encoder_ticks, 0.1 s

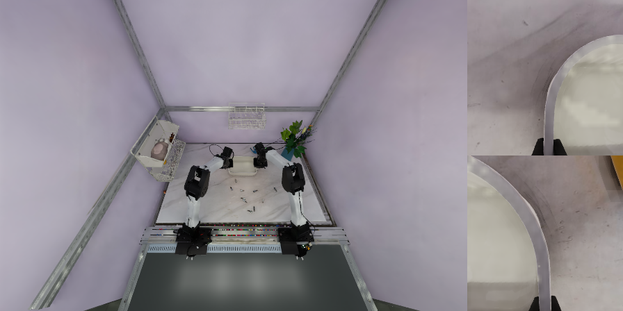R joints 21 130 110 -57 0 23, 463 -127 55, 19 8 -98, -3 -100 -8, 6. L joints -23 121 91 -31 -4 -25, 477 111 58, 46 -13 -88, 2 -99 15, 7. Camera -127 70 919, 63 0 -77, 0 -100 0
2290,3532,3304,1395,2043,2308,6,1791,3430,3080,1699,1997,1763,7

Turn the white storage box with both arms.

2288,3534,3306,1390,2034,2302,0,1790,3428,3080,1689,1994,1775,0
